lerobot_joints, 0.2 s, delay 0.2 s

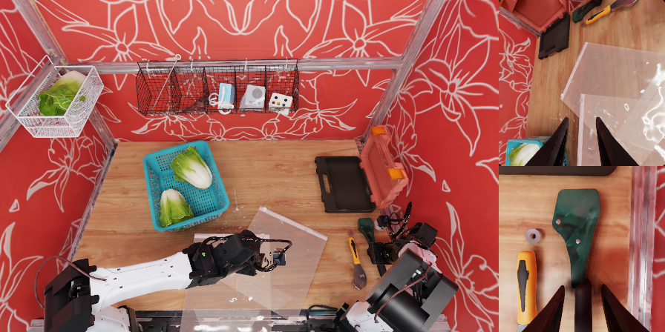R joints -46 87 40 -28 -17 -45, 226 -469 19, 40 2 -92, 2 -100 -1, 51. L joints -67 89 61 -17 -13 37, 198 -72 146, 48 -54 -69, -83 -3 -56, 39. Camera -92 -48 913, 61 0 -79, -1 -100 -1
{"right_j1.pos": -46.2, "right_j2.pos": 86.7, "right_j3.pos": 39.7, "right_j4.pos": -27.7, "right_j5.pos": -16.8, "right_j6.pos": -45.4, "right_grip.pos": 54, "left_j1.pos": -67.1, "left_j2.pos": 89.4, "left_j3.pos": 60.6, "left_j4.pos": -16.7, "left_j5.pos": -13.3, "left_j6.pos": 37.5, "left_grip.pos": 42}

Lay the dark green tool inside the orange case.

{"right_j1.pos": -45.9, "right_j2.pos": 87.1, "right_j3.pos": 39.6, "right_j4.pos": -27.0, "right_j5.pos": -16.0, "right_j6.pos": -44.7, "right_grip.pos": 54, "left_j1.pos": -67.1, "left_j2.pos": 89.4, "left_j3.pos": 60.6, "left_j4.pos": -16.7, "left_j5.pos": -13.3, "left_j6.pos": 37.5, "left_grip.pos": 42}
